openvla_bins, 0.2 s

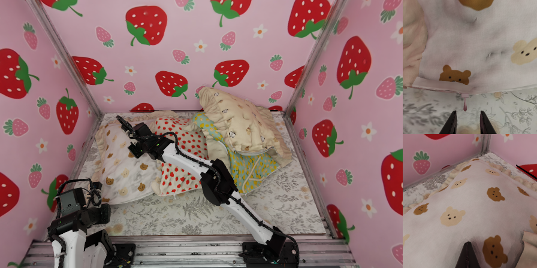R -309 46 900, -68 -3 74, 58 -63 51, 0. L -383 307 789, -1 20 98, 100 -9 2, 26. Camera 876, 0 -63 -78

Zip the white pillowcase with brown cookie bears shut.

128 130 130 127 130 127 0 127 129 130 128 128 127 57
